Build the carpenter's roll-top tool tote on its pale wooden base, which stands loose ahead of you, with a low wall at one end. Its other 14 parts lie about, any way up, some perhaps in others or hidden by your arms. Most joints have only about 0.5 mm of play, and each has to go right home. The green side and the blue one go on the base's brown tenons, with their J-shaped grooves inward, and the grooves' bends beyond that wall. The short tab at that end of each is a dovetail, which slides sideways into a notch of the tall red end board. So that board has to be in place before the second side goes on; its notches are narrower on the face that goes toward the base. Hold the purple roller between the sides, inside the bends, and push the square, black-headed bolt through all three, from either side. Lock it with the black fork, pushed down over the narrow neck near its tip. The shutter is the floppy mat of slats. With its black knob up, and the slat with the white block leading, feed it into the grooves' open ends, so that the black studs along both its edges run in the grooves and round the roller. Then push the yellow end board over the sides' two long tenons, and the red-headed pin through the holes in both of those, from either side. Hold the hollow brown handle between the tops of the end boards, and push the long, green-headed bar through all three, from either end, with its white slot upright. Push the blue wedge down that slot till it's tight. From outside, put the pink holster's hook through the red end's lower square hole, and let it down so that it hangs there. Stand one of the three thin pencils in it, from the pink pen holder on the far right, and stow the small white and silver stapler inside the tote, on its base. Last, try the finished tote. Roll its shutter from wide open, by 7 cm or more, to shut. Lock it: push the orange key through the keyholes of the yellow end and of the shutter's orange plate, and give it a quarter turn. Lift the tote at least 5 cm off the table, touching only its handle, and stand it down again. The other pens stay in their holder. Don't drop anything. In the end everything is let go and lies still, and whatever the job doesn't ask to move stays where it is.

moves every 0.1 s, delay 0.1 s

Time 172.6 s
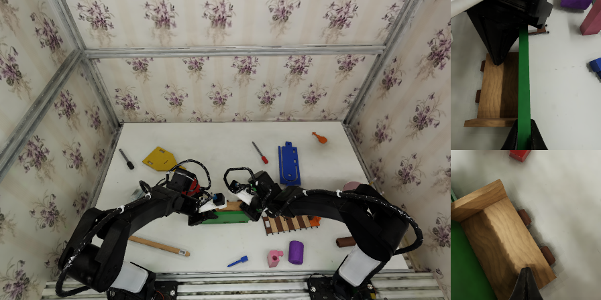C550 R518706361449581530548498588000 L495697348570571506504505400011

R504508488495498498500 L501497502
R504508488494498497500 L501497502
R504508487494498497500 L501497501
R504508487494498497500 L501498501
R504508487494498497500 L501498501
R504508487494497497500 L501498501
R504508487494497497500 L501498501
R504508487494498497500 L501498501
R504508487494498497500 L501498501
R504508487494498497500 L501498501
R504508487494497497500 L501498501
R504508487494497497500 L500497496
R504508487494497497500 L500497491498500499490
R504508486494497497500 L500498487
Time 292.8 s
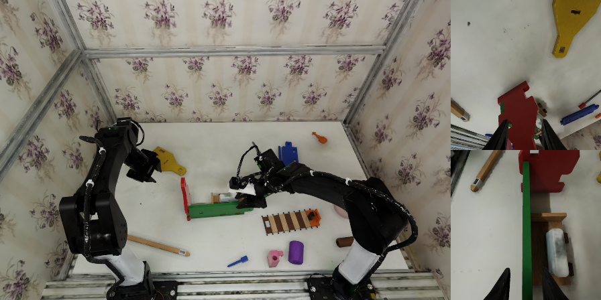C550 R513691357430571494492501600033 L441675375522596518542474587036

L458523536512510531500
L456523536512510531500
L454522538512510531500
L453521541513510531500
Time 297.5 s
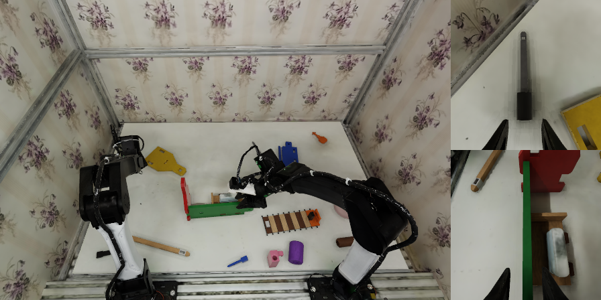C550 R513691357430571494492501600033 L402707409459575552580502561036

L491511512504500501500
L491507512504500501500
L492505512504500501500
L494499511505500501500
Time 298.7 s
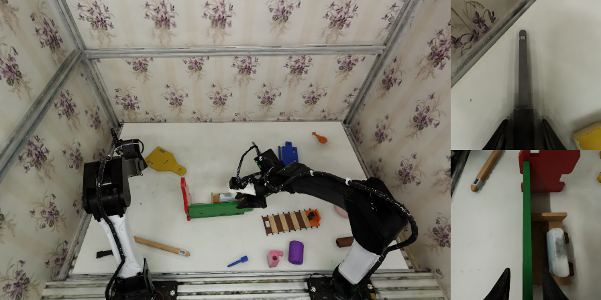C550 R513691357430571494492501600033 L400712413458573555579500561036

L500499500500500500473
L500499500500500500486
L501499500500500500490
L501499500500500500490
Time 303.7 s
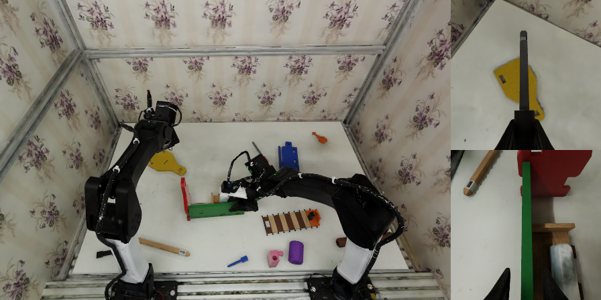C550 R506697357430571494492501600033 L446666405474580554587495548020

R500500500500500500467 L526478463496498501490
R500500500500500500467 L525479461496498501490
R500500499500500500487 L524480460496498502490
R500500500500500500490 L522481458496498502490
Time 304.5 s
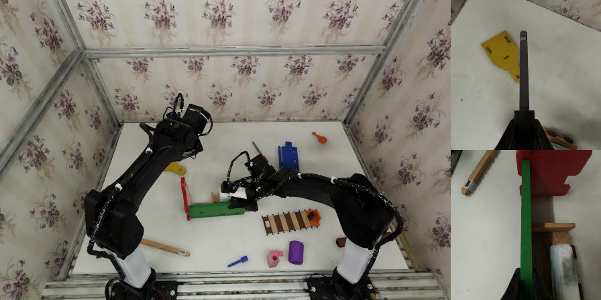C550 R506697357430571494492501600011 L469657386479583553590496543020

R503505498 L514488454497498504490
R503506498 L512490454498499505490
R504507497498500498490 L511492453498499505490
R505508497498500497490 L510494453498498505490
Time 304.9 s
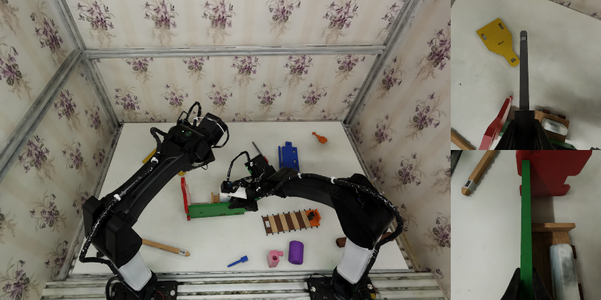C550 R506697357430571494492501600011 L479654374482583553592496539020

R506510496498500497490 L506498451498498506490
R506511496497501496490 L504503451498498507490
R507512495497501496490 L502505451498498507490
R507512495497501496490 L499507452499499508490
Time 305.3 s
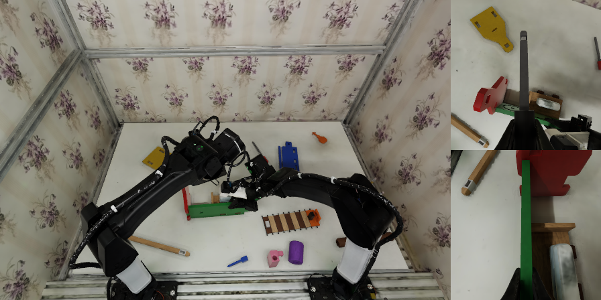C550 R506697357430571494492501600011 L487653363484583553594496535020

R507512495497501496490 L497509453500499508490
R507512495497501496490 L495510453501499508490
R507512495497501496490 L493512455502499508490
R507512495497501496490 L491514457503499508490
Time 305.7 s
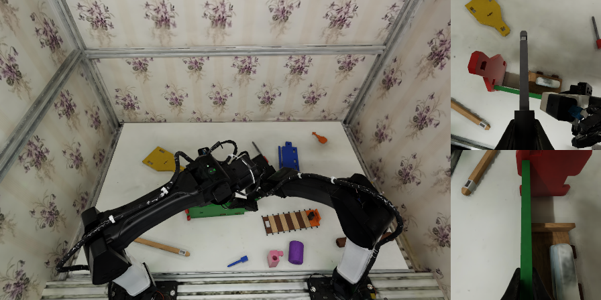C550 R506697357430571494492501600011 L493657348486583554595497530020

R507512495497501496490 L489516459503499508490
R507512495497501496490 L487519462504500508490
R507512495497501496490 L486522464505500508490
R507512495497501496490 L485523467506501508490
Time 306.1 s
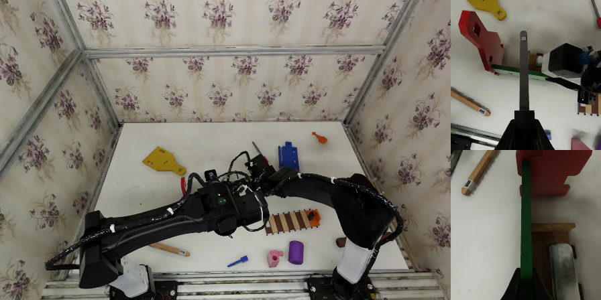C550 R506697357430571494492501600011 L495665333486582555597500525020

R507512495497501496490 L485525471508501506490
R507512495497501496490 L484527476508501505490
R507512495497501496490 L483529479509501504490
R507512495497501496490 L483530484509502503490
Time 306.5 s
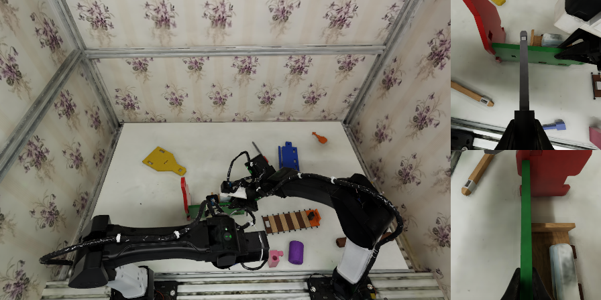C550 R506697357430571494492501600011 L494674323486580558598502520020

R507512495497501496490 L483533487510503502490
R507512495497501496490 L483532491510503501490
R507512495497501496490 L482532496510503501490
R507512495497501496490 L482531500509503500490
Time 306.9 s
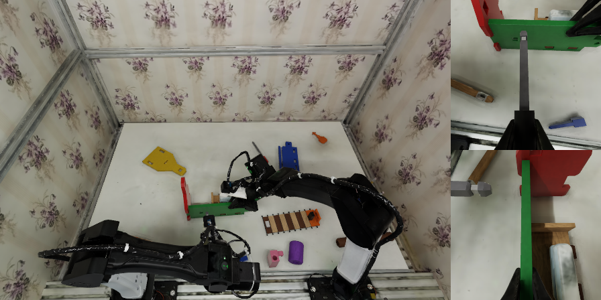C550 R506697357430571494492501600011 L491687317489577562599502515020

R507512495497501496490 L484522504508502501490
R507512495497501496490 L485518507508503501490
R507512495497501496490 L487514509508503501490
R507512495497501496490 L484513509508503503490
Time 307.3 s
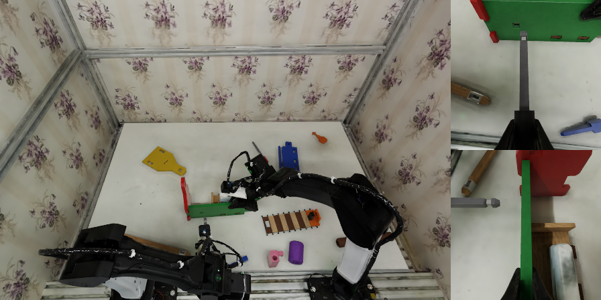C550 R506697357430571494492501600011 L488698316493575566599498512020

R507512495497501496490 L485510510507503504490
R507512495497501496490 L486507511506503504490
R507512495497501496490 L486505511506502505490
R507512495497501496490 L485503511506502506490
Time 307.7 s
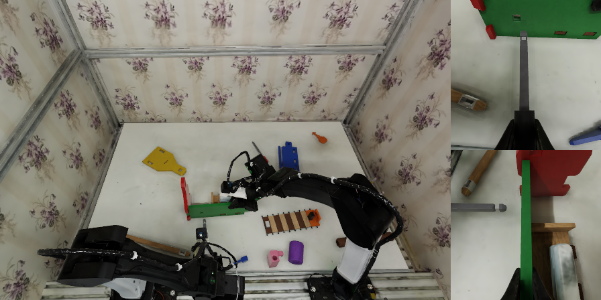C550 R506697357430571494492501600011 L487702317496574567599496510020

R507512495497501496490 L486502512506501507490
R507512495497501496490 L485503512505501508490
R507512495497501496490 L485503512505501508490
R507512495497501496490 L484504512505501508490
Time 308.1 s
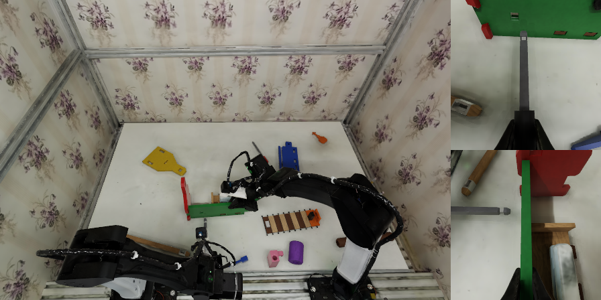C550 R506697357430571494492501600011 L487704319498574567599494510020

R507512495497501496490 L484503510505501509490
R507512495497501496490 L484500508505501509490
R507512495497501496490 L484498507505501509490
R507512495497501496490 L483498506505500509490
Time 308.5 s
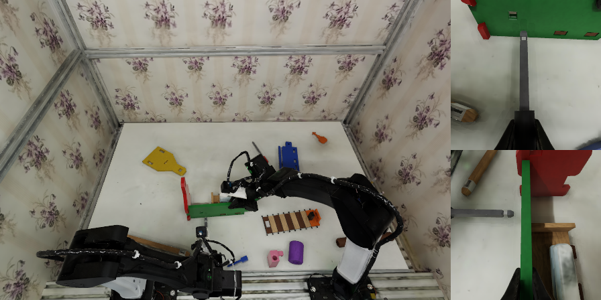C550 R506697357430571494492501600011 L488705320499574567599493509020

R507512495497501496490 L482499506505500509490
R507512495497501496490 L482499506505500509490
R507512495497501496490 L483499505504500509490
R507512495497501496490 L487498504503500508490
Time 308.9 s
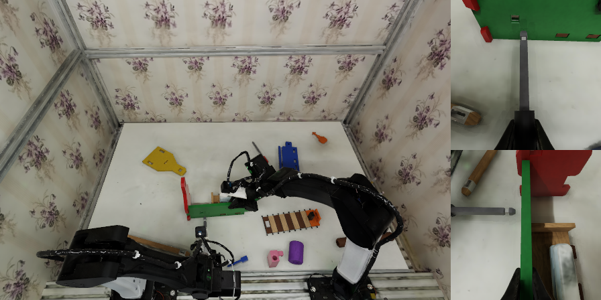C550 R506697357430571494492501600011 L486705321497572570600496509020

R507512495497501496490 L491499502501500506490
R507512495497501496490 L494500501500500504490
R507512495497501496490 L497500500
R507512495497501496490
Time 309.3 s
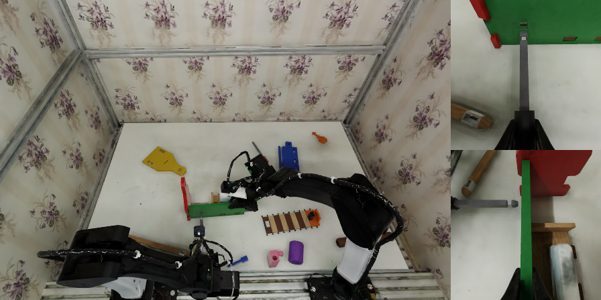C550 R506697357430571494492501600011 L483704321493570571600501509020

R507512495497501496490
R507512495497501496490
R507512495497501496490
R507512495497501496490
R507512495497501496490
R507512495497501496490
R507512495497501496490
R507512495497501496490
R507512495497501496490 L502500502501500499490
R507512495497501496490 L502500504502500499490
R507512495497501496490 L502500504
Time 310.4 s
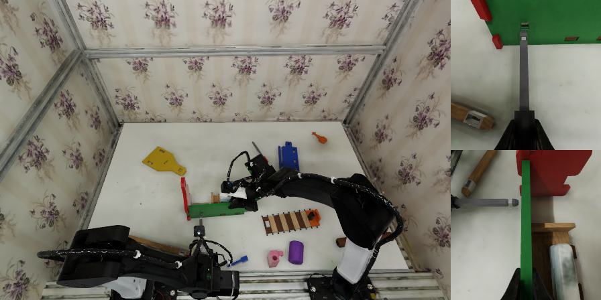C550 R506697357430571494492501600011 L483704321493570571600502509020

R507512495497501496490 L502500503
R507512495497501496490 L502500502
R507512495497501496490 L501500502
R507512495497501496490 L501500502
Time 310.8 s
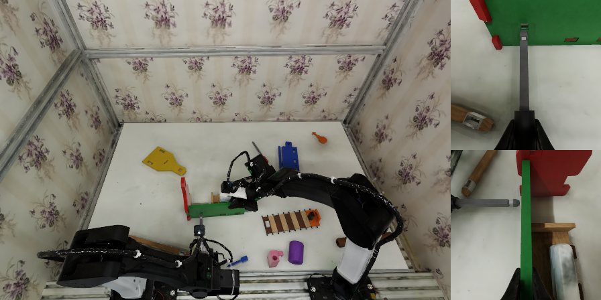C550 R506697357430571494492501600011 L483704322493570571600501509020

R507512495497501496490 L501500502
R507512495497501496490
R507512495497501496490
R507512495497501496490
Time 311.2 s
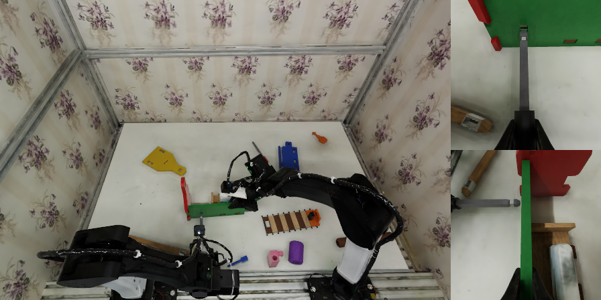C550 R506697357430571494492501600011 L483704322493570571600501509020

R507512495497501496490
R507512495497501496490
R507512495497501496490
R507512495497501496490
R507512495497501496490 L500500502
R507512495497501496490 L499500503
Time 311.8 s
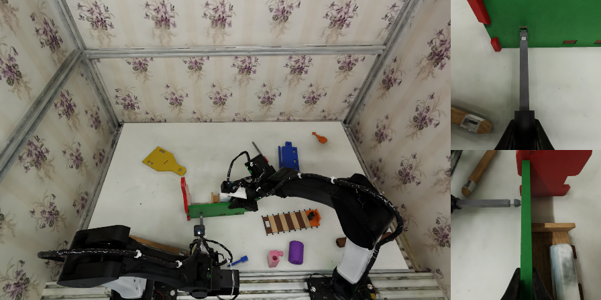C550 R506697357430571494492501600011 L483704322493569572600500509020

R507512495497501496490 L499500505
R507512495497501496490 L500499505
R507512495497501496490 L501498508
R507512495497500496490 L501498511
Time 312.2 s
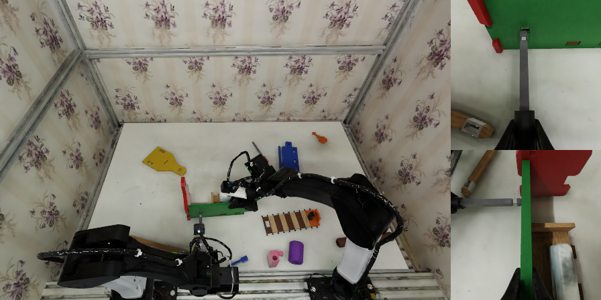C550 R506697357430571494493501600011 L483705324492569572600502509020

R507512494497499496490 L502498511
R507512493497498496490 L502498510
R507511492497498496490 L501499508
R506511492497498496490 L500500506
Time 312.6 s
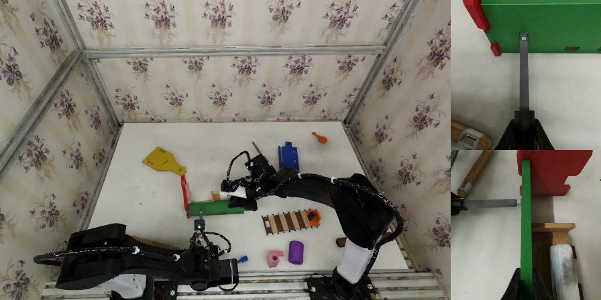C550 R506697358430571496494500600011 L483704327492569572600501509020

R506511493497499496490 L500499505
R507511493497499496490 L501499504
R506511494497500496490 L501499505
R506511494496500496490 L501499506
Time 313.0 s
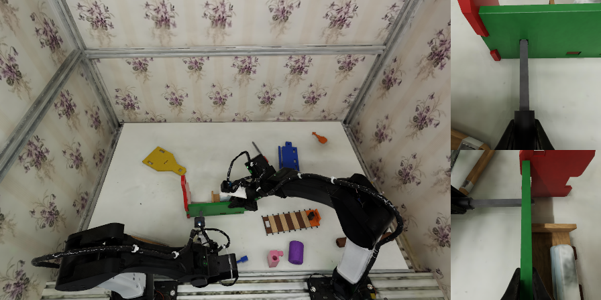C550 R506697358430571495493500600011 L483704329492568573600502509020

R506511494496500496490 L501499507
R506511494496500496490 L501499507
R506510494496500496490 L501499504
R507511494496500496490
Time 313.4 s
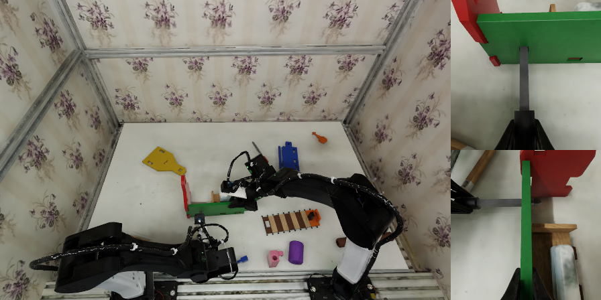C550 R506697358430571495492499600011 L482704332492568573600502509020

R506511494496500496490
R506511494496500496490 L502499499
R506510494496500496490 L502499499499500497490
R506511494496500496490 L502500499
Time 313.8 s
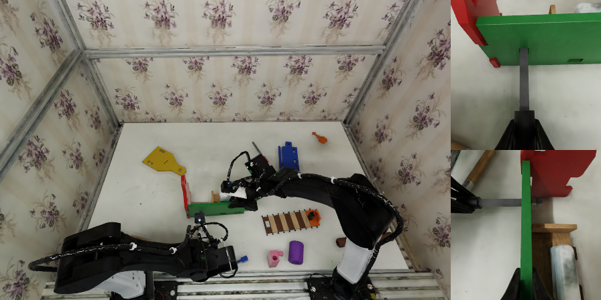C550 R506697358430571495492499600011 L482704332492568573600503508020

R506510494496501496490 L502500499
R506511494496501496490
R506511494496501496490
R507511495496501496490
R506511494496501496490
R506511494496501496490
R506511494496501496490
R506511495496501496490 L500500505
R506511494496501496490 L500500510
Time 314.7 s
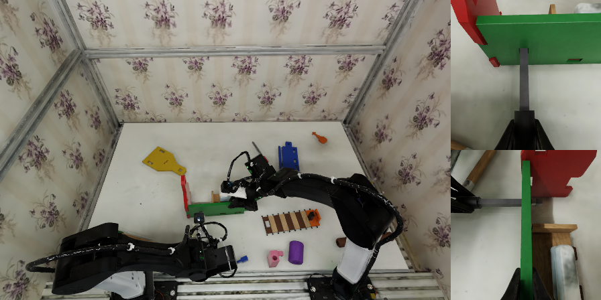C550 R506697358430571495492499600011 L482704332493569572600501509020

R506511494496501496490 L499500515
R507511494496501496490 L499501516501502501490
R506511494496501496490 L499501517501502502490
R506510495496501496490 L499501517501502503490
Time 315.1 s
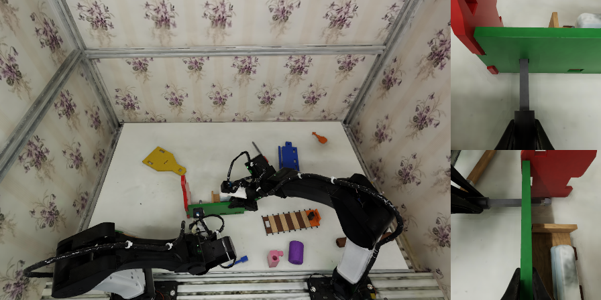C550 R506697358430571495492499600011 L482704337494569572599499510020

R506510495496501496490 L498501517501502503490
R506511494496501496490 L498501517501502503490
R506511494496501496490 L498501518502502503490
R506511494496501496490 L499500519502502503490
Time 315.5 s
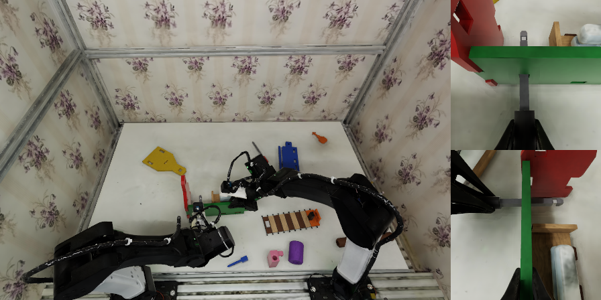C550 R506697358430571495492499600011 L482704342494569572600499509020

R506511495496501496490 L499500519502501503490
R507511494496501496490 L500499518502501503490
R507511494496501496490 L500499516503501502490
R507511494496501496490 L501498511502501502490
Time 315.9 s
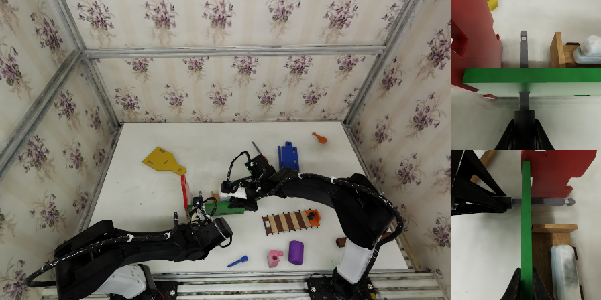C550 R506697358429571495492499600011 L481704347494569572600500509020

R506511495496501496490 L501499511
R507511494496501496490 L501498512
R507511494496501496490 L501498511
R506511494496501496490 L501498511
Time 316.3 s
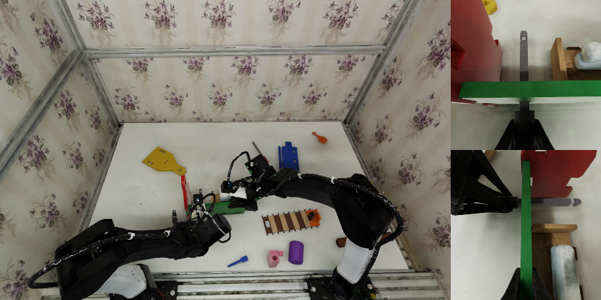C550 R506697358429571495492499600011 L481704349494569572600500508020

R506511494496501496490 L501498512
R507511494496501496490 L501498511
R506511495496501496490 L501498508
R507511495496501496490 L502498506
